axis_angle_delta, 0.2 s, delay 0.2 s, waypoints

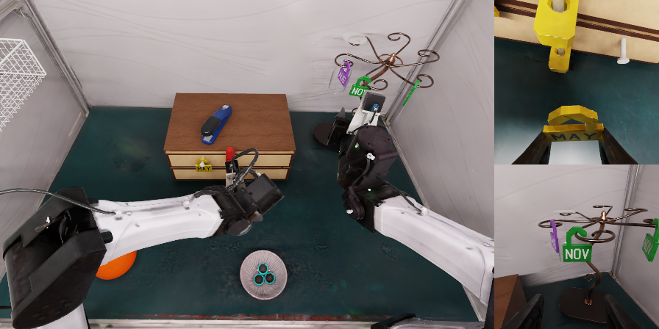R 439 -271 280, 96 -29 0, -29 -96 0, 57. L 317 -5 72, 61 -2 -79, 12 -98 12, 44. Camera -20 -4 688, 61 -3 -79, 0 -100 3

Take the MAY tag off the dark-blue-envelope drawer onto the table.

right position: -0.1 0.1 0.1; rotation: -0.10 0.42 0.90 0.9; gripper: 5.8
left position: -5.5 4.8 -1.5; rotation: -0.12 0.88 0.46 38.1; gripper: 3.9
